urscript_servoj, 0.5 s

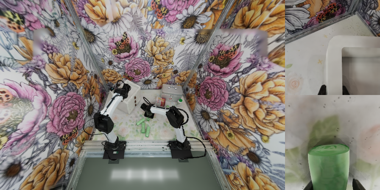R joints 47 120 83 -49 10 66, 293 -34 20, 18 -8 -98, -33 -94 2, 49. L joints -17 98 97 -69 -44 -71, 387 309 262, 44 59 -68, 86 -50 11, 17. Camera -128 55 901, 65 -1 -76, -1 -100 1
servoj([0.8198, 2.0877, 1.4406, -0.8607, 0.1749, 1.1441]) # right
rq_move(121) # right
servoj([-0.2954, 1.7041, 1.6854, -1.2044, -0.7728, -1.2365]) # left
rq_move(208) # left

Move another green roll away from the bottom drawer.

servoj([0.9355, 2.1379, 1.8830, -1.2884, 0.0710, 1.5879]) # right
rq_move(119) # right
rq_move(247) # left
